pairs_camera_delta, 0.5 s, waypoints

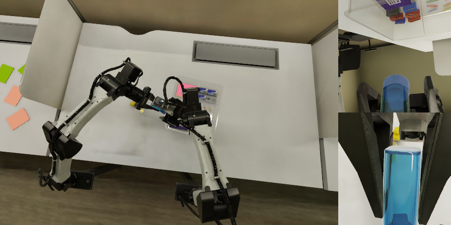R -21 -6 741, -63 -8 77, 37 -91 21, 62. L -49 -23 726, 80 47 38, 48 -88 8, 22. Camera 883, 0 -21 -98

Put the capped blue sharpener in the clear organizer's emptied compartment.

R: position x=-1 y=+0 z=+2 rotation rx=-0.5 ry=+0.0 rz=+0.1 grip=-9 | L: position x=+0 y=+0 z=+0 rotation rx=-0.1 ry=-0.1 rz=+0.0 grip=-6
